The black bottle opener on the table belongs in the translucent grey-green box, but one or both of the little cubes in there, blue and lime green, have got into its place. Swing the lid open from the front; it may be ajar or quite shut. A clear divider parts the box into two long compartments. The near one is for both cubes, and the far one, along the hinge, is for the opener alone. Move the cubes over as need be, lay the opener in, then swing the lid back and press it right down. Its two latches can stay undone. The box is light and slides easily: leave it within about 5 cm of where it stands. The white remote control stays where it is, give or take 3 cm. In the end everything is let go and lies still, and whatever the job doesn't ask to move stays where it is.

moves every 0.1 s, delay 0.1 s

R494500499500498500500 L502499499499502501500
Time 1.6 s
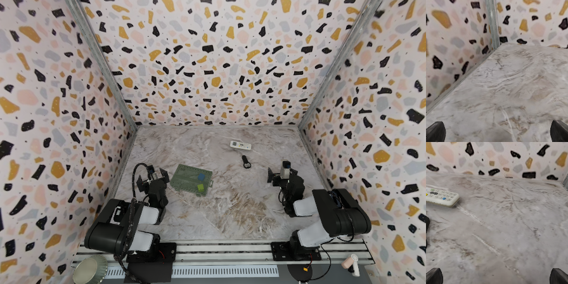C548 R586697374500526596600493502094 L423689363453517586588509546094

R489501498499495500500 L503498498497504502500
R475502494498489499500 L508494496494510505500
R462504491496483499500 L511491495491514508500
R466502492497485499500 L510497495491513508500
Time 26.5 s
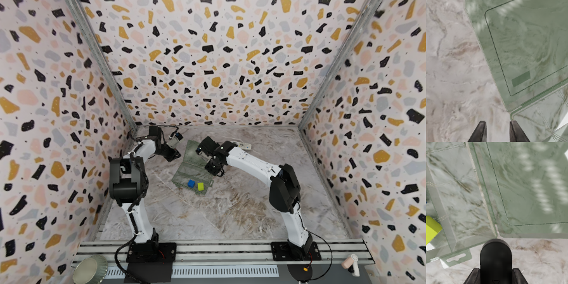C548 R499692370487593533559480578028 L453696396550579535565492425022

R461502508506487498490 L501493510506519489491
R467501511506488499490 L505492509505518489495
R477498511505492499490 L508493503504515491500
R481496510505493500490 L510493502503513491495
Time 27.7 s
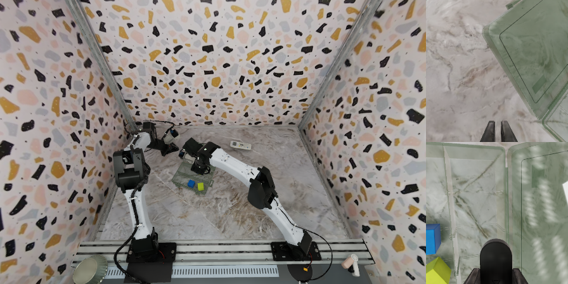C548 R482697375483592535538474589028 L451696405570567527539496408007

R491495503503497501490 L506495497498504494500
R492494502503498502490 L506496495497503494500
R491494503503499502490 L506496496497502495500
R491494503503499503490 L506495496497501495500
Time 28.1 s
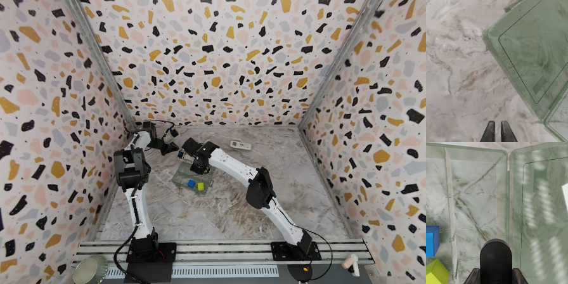C548 R481697375484592535536473589028 L451696405571566526537496407007

R492494503503499503490 L505495497498501495500
R493494503502499502490 L505496498498501496500
R494495504502500502490 L503497499499501497500
R495496504 L502499499
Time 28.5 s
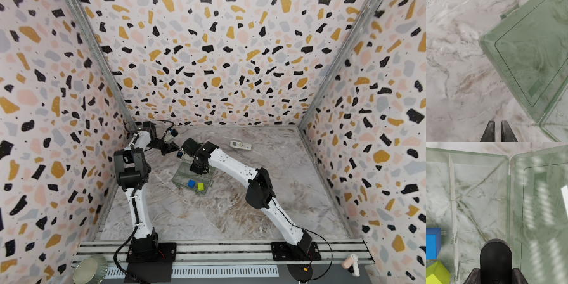C548 R480696376482592536536472589028 L452695405573564524536494407007

hold
R501502500
hold
hold
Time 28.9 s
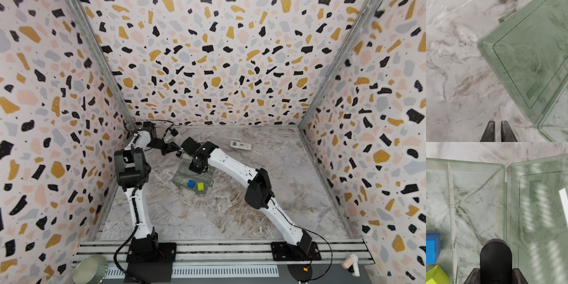C548 R479696376481591536536472589028 L453695405574563523535493407007

hold
R500507500 L500501510503505497493
R499515500500499500490 L500502519506511493493
R499527500 L499502517505510494500
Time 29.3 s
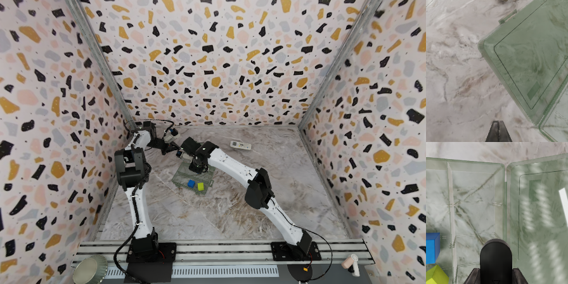C548 R479696376481591536536472589028 L453695407576561523533494406000

R499534500500498500490 L500502504502506495500
R496526502502498503490 L502498492499503497500
R493516504504498506490 L503493494
R492507505505498507490 L503494496
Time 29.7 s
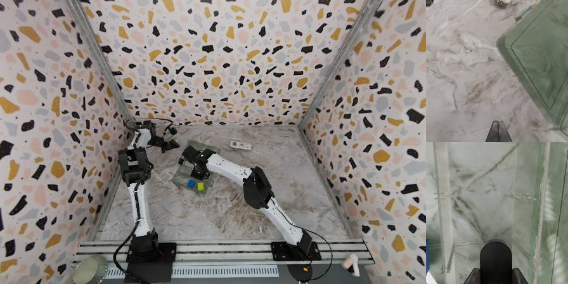C548 R481712375487594533534473590028 L452697411579558520527496404000

R492501505505498507490 L502495497
R492498504504499506490 L502495498
R494499504503499504490 L501495498
R495499503502499503514 L501496499
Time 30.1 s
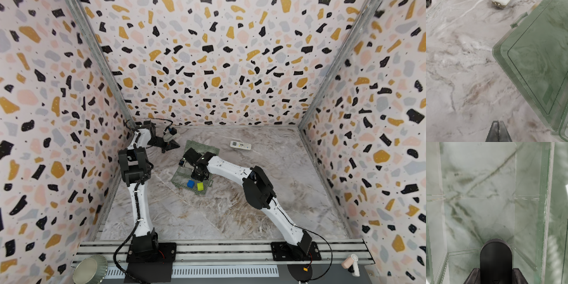C548 R480714375483592535534473590028 L452696410580557519526495404000

R497500501501499502507 L501496499
R499501500501499501505 L501496499
L500496499
L500496500
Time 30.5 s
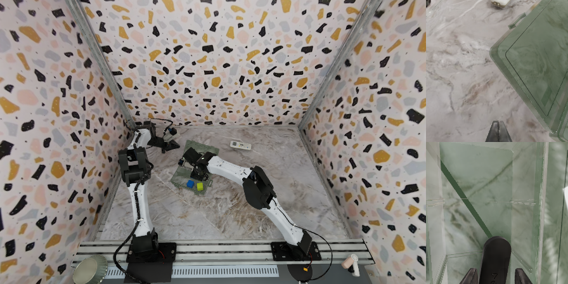C548 R479713376481591536534472590033 L452697410580557519526495404000

R500501499 L500495500
R500486499 L500497500
R500471499
R500466499
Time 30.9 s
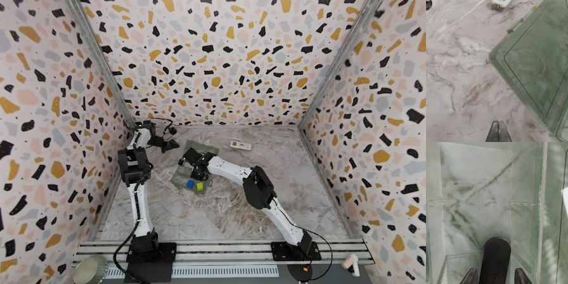C548 R479713376481591537534471590033 L452695410580557519526496404000

R500455500
R503454498
R505462497498500498500
R516483489497499504500
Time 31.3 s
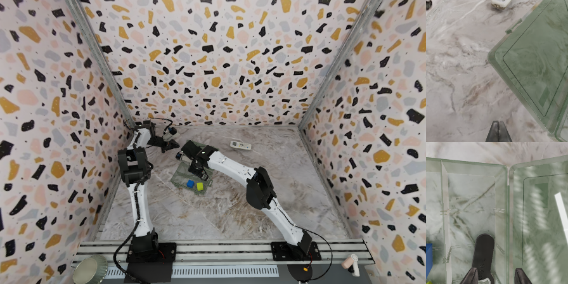C548 R476698378477589539535470589033 L452695410580557519526496404000

R529506480495498509500
R534509474495497517500
R517477488502497531500
R503451499507497539511
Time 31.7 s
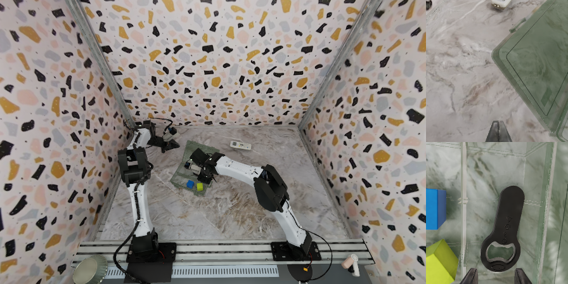C548 R490709367479593529534479592033 L452695410580557519526496404000

R499445500508496540511
R500450495507495539517
R504457492505495537511
R506470490504495535514
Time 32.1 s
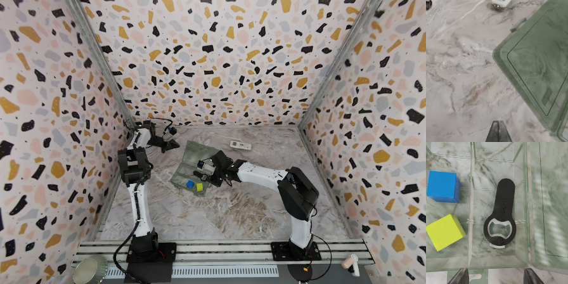C548 R497702363452581532538486591051 L452695410580557519526496404000

R505477491504495533509
R500479494504495528505
R496480497505496525508
R494477501505496522508
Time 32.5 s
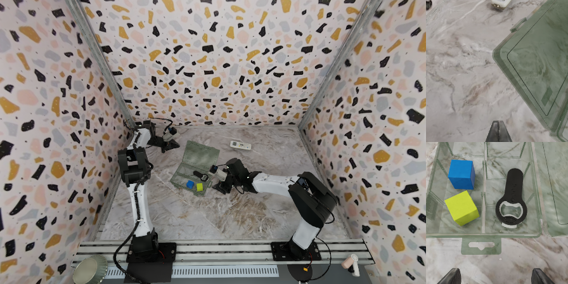C548 R504705357435569531539496592064 L452695410580557519526496404000

R496478501505497520500
R496478502505497517500
R496478502504497515500
R495479503504497514500
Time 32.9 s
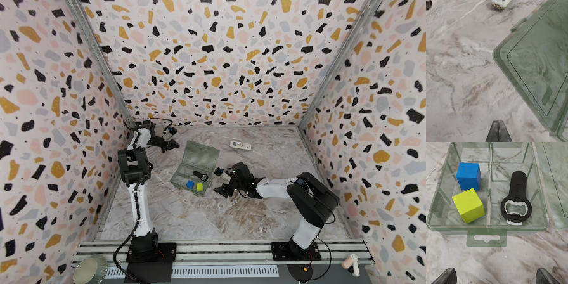C548 R505707355427561531538499592070 L452695410580557519526496404000

R497481503503498513500
R498484502503498511500
R499488501502498510500
R497487502502498509500
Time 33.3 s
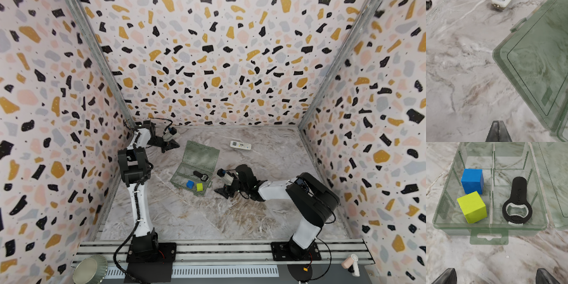C548 R506707355423555531537500593070 L452695410580557519526496404000

R496487503501498508500
R495487504501498506500
R496489504500499505500
R497491504500499504500
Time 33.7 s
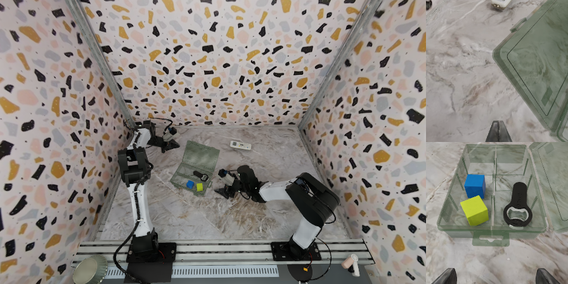C548 R506706354420551532537500593070 L452695410580557519526496404000

R497492503500499504500
R498493503500499503500
R497494502
R498496502
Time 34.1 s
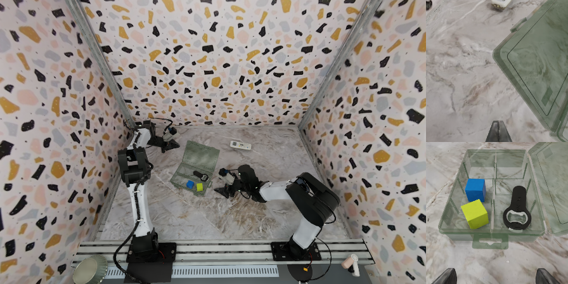C548 R506704355419549531536501593070 L452695410580557519526496404000

R498496502
R498496503
R498497503
R499498502
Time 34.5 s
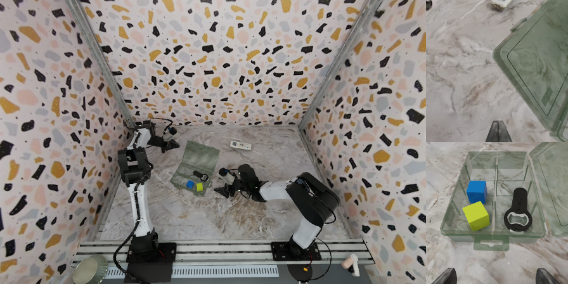C548 R505704355418548531536501593070 L452695410580557519526496404000

hold
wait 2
R498504500 L505504508500499498500
R496507500 L509508515501498495500
R491512500500501500500 L516515526502497492500
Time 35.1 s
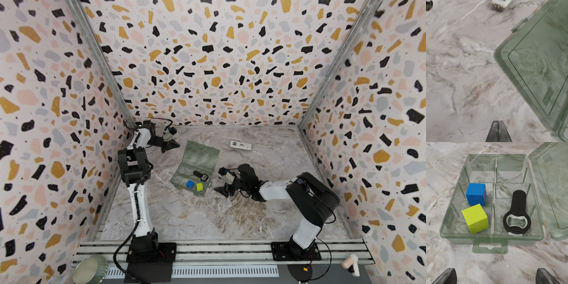C548 R505704355418548531536501593070 L452695410580556520527497404000

R487515501500502500500 L521521534503496488500
R487513502 L524521534503497488500
R486509503502503501495 L527518536504497487500
R486505505503503501495 L527514538505496487500
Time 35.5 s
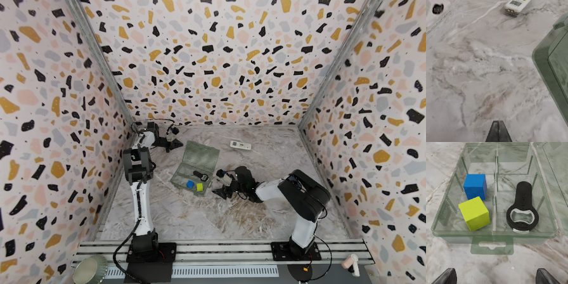C548 R502709355419550530536503593069 L457702418584549524531495405000

R487503505503503501500 L523510535505496488500
R487502506502502501491 L527507525505497490500
R487502506502502501491 L533504516504498492500
R490501505502502500495 L539501505503499494500
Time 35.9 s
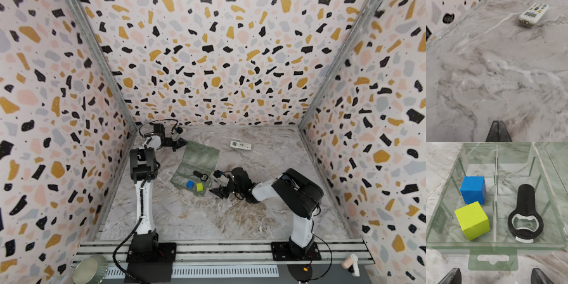C548 R499711356419549532537502593059 L464708426587541529534494406000

R494501502 L543494499504500496500
R497500500501501500466 L532482496506500498500
R498500501501501500466 L518466498509499499500
R498500501501501500482 L503447499511498500500
